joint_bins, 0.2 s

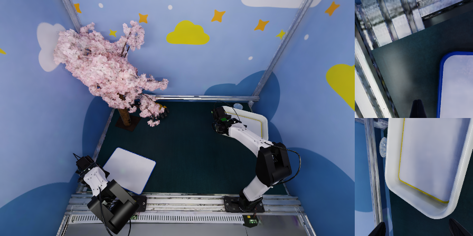R joints 20 97 73 -32 38 115, 424 -257 165, 62 -43 -66, -69 10 -72, 68. L joints 52 60 27 -41 -8 -16, 97 473 33, 6 30 -95, 94 -34 -5, 0. Camera -126 55 888, 63 -1 -78, 0 -100 1

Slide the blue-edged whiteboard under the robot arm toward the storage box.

128 128 128 128 128 128 180 128 128 128 128 128 128 0
